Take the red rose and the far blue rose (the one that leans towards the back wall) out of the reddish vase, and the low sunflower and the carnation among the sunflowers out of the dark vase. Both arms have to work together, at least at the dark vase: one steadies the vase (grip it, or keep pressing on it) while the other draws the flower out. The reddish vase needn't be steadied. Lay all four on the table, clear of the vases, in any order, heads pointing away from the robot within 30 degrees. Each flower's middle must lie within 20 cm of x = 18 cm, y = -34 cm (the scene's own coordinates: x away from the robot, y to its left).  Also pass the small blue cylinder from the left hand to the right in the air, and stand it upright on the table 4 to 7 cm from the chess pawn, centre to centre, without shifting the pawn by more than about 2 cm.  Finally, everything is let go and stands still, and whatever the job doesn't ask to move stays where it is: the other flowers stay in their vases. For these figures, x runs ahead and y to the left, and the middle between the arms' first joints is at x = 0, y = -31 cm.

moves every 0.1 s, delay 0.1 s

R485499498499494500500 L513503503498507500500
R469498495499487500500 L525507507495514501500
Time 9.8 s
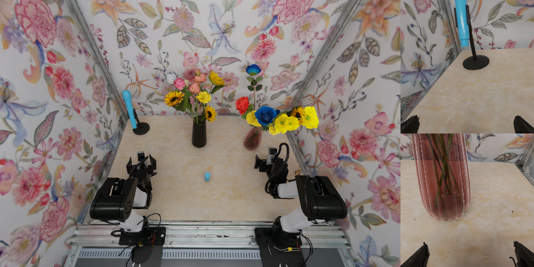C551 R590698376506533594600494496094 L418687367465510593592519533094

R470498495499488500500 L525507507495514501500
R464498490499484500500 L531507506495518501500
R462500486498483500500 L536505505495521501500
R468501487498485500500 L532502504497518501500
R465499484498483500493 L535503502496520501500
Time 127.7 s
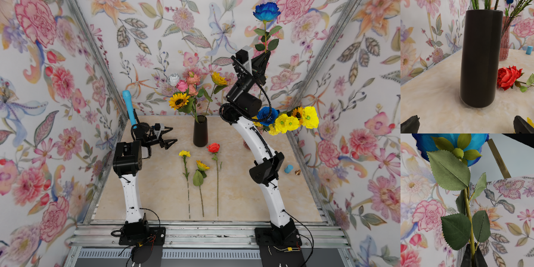C551 R555561395558434548555488417003 L459688406593500536536498407093

R494501503
R497501502
R499501501
hold
R500502501
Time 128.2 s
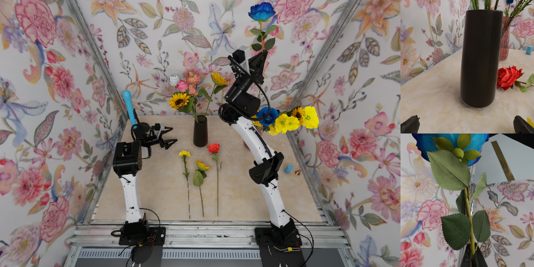C551 R553561396556434550555485418003 L459688406593500536536498407093

R499503502
R500503502
R500502501
hold
hold
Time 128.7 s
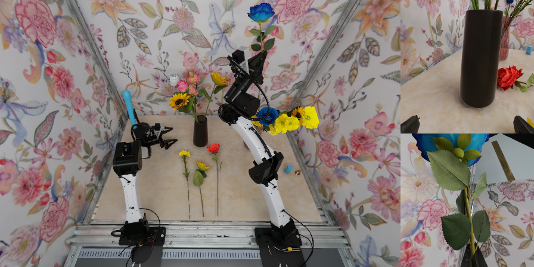C551 R553561396556434550555485418003 L459688406593500536536498407093

hold
R490506509497495501500
R479512519494490502500
R472516526492487502500
R466523529489485503500
R466527530488484505500
R472524524489486506500
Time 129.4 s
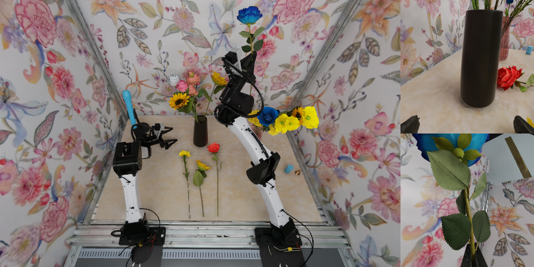C551 R544566402549437560566481427003 L459688406593500536536498407093

R473523518489485509500
R472526514488485511500
R479521509489488510500
R482514498490488513500
R487507489492487516500
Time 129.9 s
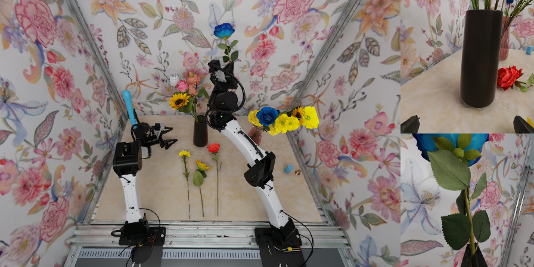C551 R528581413538452579579472446003 L459688406593500536536498407093

R497497484495491516500
R496499479494491518500
R493505478492490520500
R496505482493493516500
R497508476493493517500
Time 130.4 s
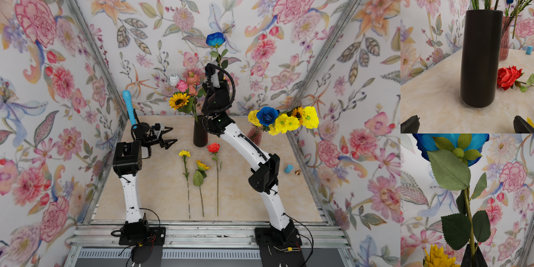C551 R519589411530468590590478462003 L459688406593500536536498407093

R499513472492494518500
R504509473493496516500
R507505467493496518500
R511507464493496519500
R514510464492497518500
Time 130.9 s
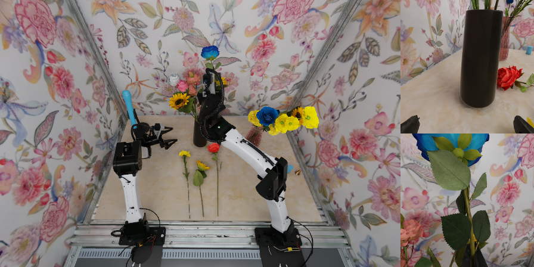C551 R513601403522487597596486476003 L459688406593500536536498407093

R517512463493497518500
R519515464493498518500
R521520464492498516500
R518509473495500514500
R519510476495499513500
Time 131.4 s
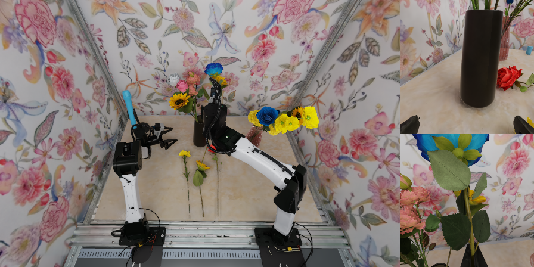C551 R515612392516502599599496484003 L459688406593500536536498407093

R521514477494499512500
R523524474492497511500
R519511478495498510500
R518512481495498511500
R517516484494498511500
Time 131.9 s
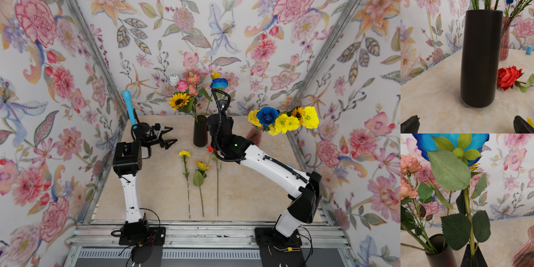C551 R519623385512515598599502488003 L459688406593500536536498407093

R519527483491497509500
R516516487494498508500
R515516490494498508500
R517518492493498508500
R520526492491497508500
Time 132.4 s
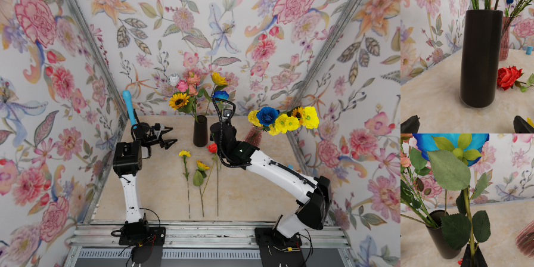C551 R522638380504531595600507494003 L459688406593500536536498407093

R517515494494498507500
R514515496493498507500
R511518497492497508500
R513526497490496507500
R513531498488495507500
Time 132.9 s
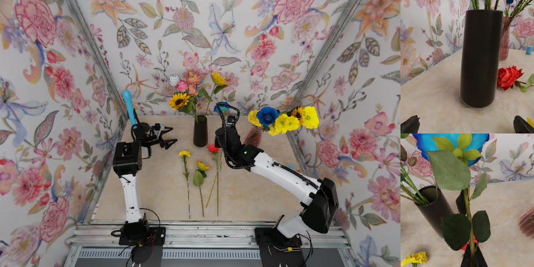C551 R526651378498544590599510497003 L459688406593500536536498407093

R510530500488494508500
R508525500489494508500
R506526502489493509500
R504530503488492509500
R503527504489493508500
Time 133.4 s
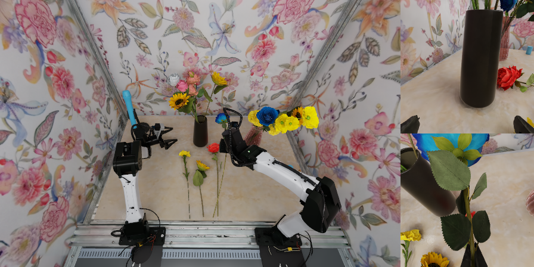C551 R530667378488561578599517502003 L459688406593500536536498407093

R501531507489491509500
R500534509488489509500
R500527509491490508500
R500526513492489510500
R498525514493487512500
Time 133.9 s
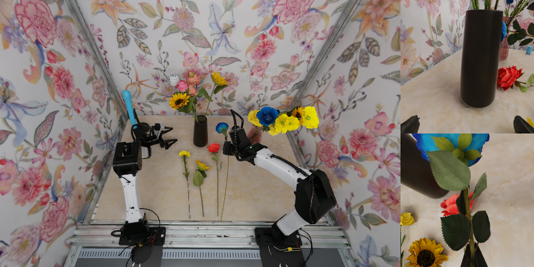C551 R533683379475575561596527505003 L459688406593500536536498407093

R499518514496488511500
R501522516497487512500
R500522518498485515500
R499516517500487513500
R502518517501488512500
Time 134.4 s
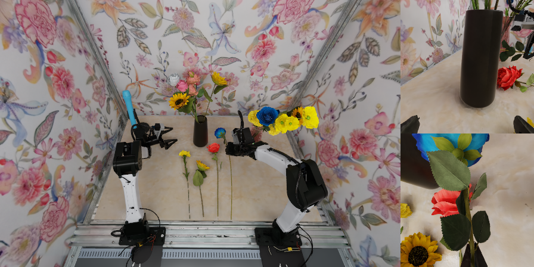C551 R535697383458578546590542511003 L459688406593500536536498407093

R500514515504488512500
R500514516505488512500
R501511514506491509500
R501508511507493506500
R498504509508495503500
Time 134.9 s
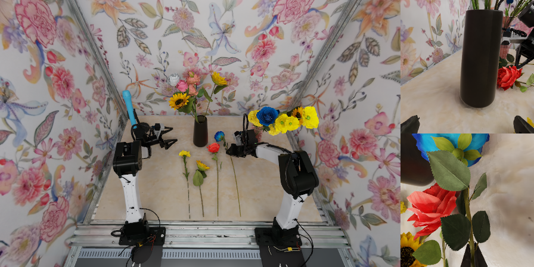C551 R537707387444574537582554516003 L459688406593500536536498407093

R497504508508496502500
R499505508507498501500
R500505507507498500500
R501504508506499500500
R501504508506499500500
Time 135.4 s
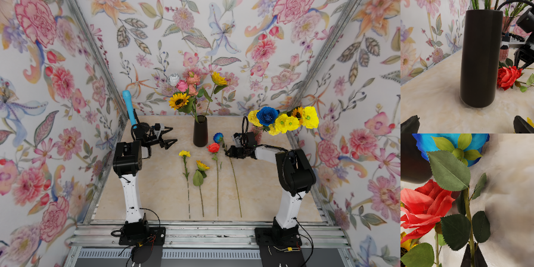C551 R536711387441572537581556519003 L459688406593500536536498407093

R501505507506499500500
R502504506506499500500
R502503505505499499500
R502502504504499499500
R503501504503499499534
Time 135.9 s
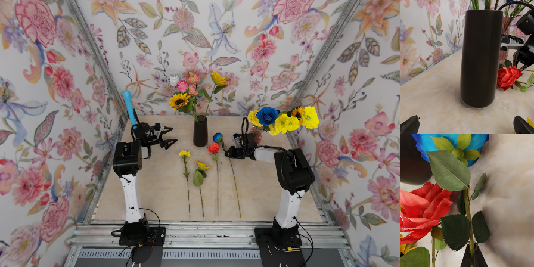C551 R536712388440570539580557520003 L459688406593500536536498407093

R503501504503499499534
R503500504503499499519
R502499504504499499500
R502499504503500499500
R502499503
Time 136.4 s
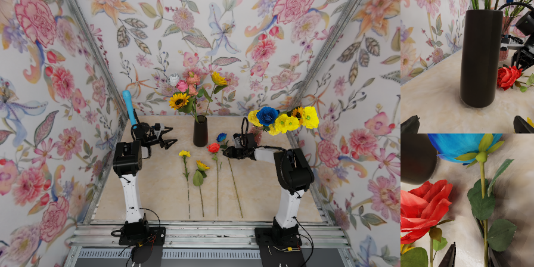C551 R536712388440570539580556522036 L459688406593500536536498407093

R502499502
R502500502
hold
hold
hold
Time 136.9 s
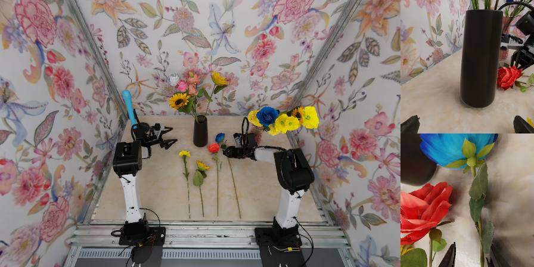C551 R537712389440570540580555523036 L459688406593500536536498407093

hold
R508489492506501495500
R515479484512501490500
R522467477517501485500
R523457479521501483500
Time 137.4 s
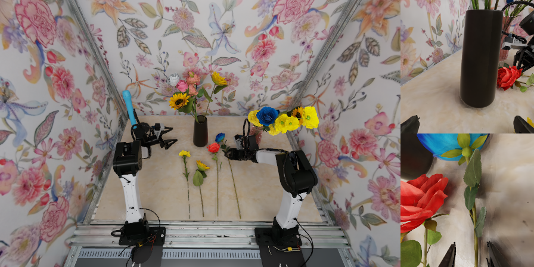C551 R540712385445571544583550524036 L459688406593500536536498407093

R524452483524501483500
R523454483524501483500
R523457482523501482500
R523457482523501482500
R515468489517500487500
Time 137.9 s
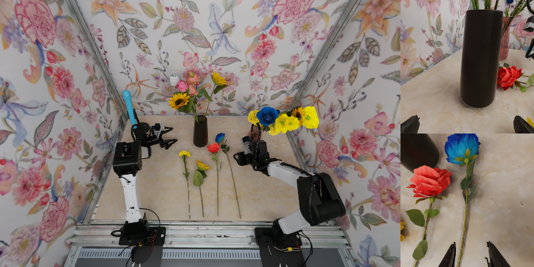C551 R550697375461567562592524532036 L459688406593500536536498407093

R508480496510500492500
R502491500504500495500
R500496499502500497500
R498496499
R498496499
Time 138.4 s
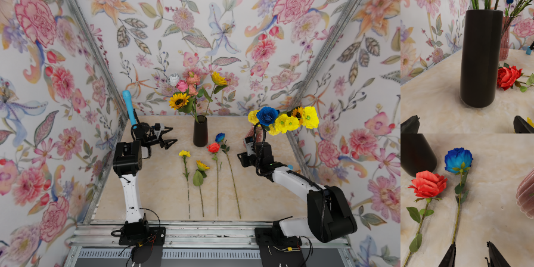C551 R553691374467563570593511534036 L459688406593500536536498407093

R498496499
R499496499
R499496499
R499496499
R500497500
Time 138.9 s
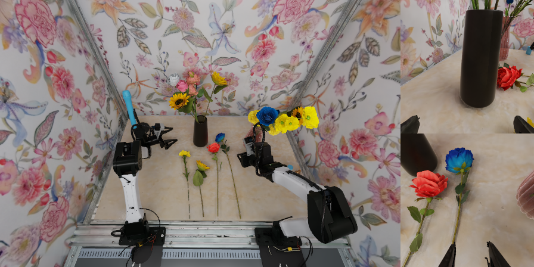C551 R553691374467563570593510534036 L459688406593500536536498407093

hold
hold
hold
hold
hold
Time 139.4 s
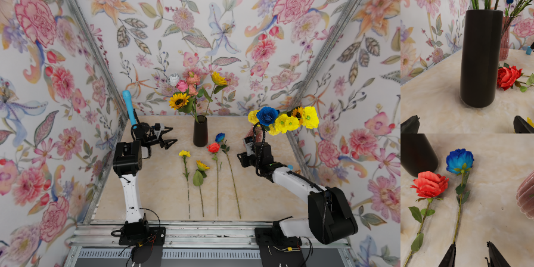C551 R553691373467563570593510535036 L459688406593500536536498407093

hold
hold
hold
hold
hold
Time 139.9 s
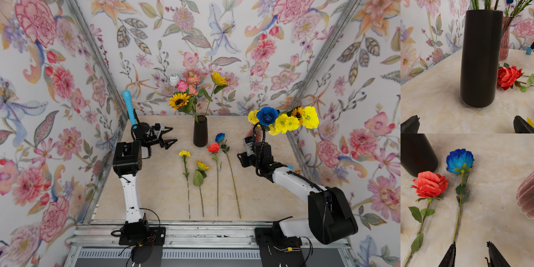C551 R553691373467563570593510535036 L459688406593500536536498407093

hold
hold
hold
hold
hold
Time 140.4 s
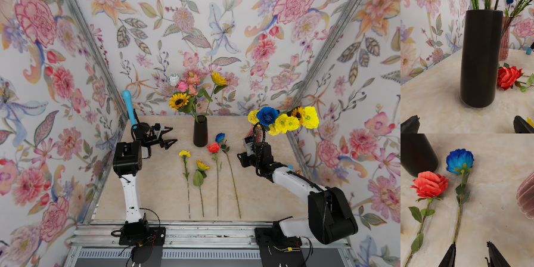C551 R553691373467563570593510535036 L459688406593500536536498407093

done
